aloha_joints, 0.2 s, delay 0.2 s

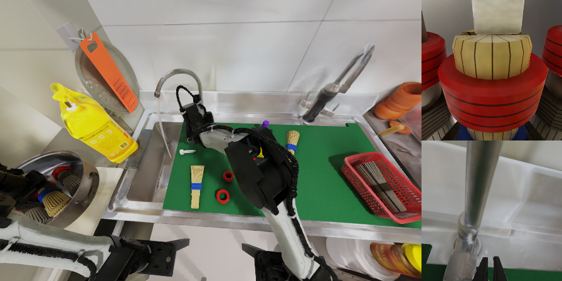R joints 39 138 100 4 39 8, 550 72 72, 90 -9 -43, 1 -97 22, 6. L joints 68 123 102 -76 1 3, 146 587 65, -2 -10 -99, 91 -42 2, 47. Camera 78 -2 556, 55 7 -83, 7 -100 -3
[1.190, 2.140, 1.786, -1.324, 0.016, 0.052, 0.50, 0.673, 2.413, 1.750, 0.075, 0.675, 0.143, 0.06]

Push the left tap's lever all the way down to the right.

[1.190, 2.141, 1.750, -1.285, 0.013, 0.060, 0.01, 0.660, 2.393, 1.680, 0.116, 0.660, 0.133, 0.06]
